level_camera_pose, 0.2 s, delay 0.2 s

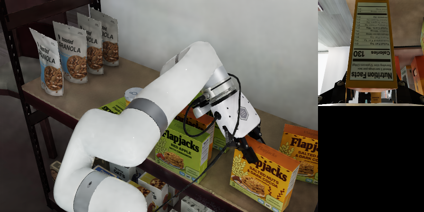R 243 594 668, 51 71 -48, 69 0 73, 40. Camera 744, 0 56 83, 100 0 0
R561649417551571452569500573040

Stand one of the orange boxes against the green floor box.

R560648418550575456575489566000
